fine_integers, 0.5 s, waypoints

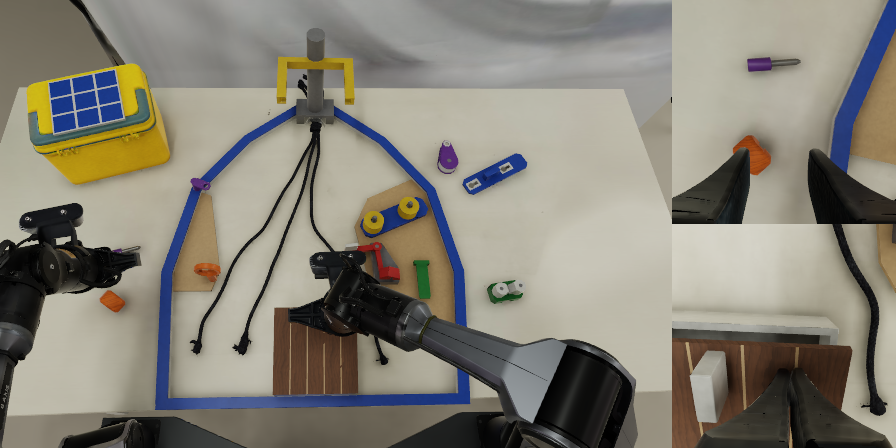R 192 -31 94, 12 2 -99, 1 -100 -2, 0. L 261 352 151, 35 7 -93, 21 -98 0, 30. Camera 9 14 857, 42 -5 -90, -2 -100 5
19153,-3062,9371,-31167,-111,-1902,0,26135,35220,15065,-30357,-3256,-5676,3023

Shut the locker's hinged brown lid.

19880,-2954,7655,-31449,-99,-1124,0,26132,35209,15053,-30355,-3285,-5669,3030
